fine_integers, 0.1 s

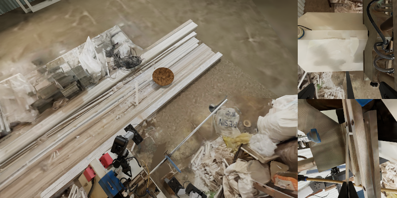R 243 -45 68, 14 92 -36, -19 -33 -92, 4. L 268 350 366, 46 -2 -89, 0 -100 3, 94. Camera 77 8 1524, -27 -32 -91, -76 65 0
24330,-4455,6801,-19190,2820,-75,446,26825,35025,36552,30246,186,7374,9448

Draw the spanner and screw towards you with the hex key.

23240,-4561,7399,-19171,2325,277,0,26831,35030,36564,30243,189,7383,9460
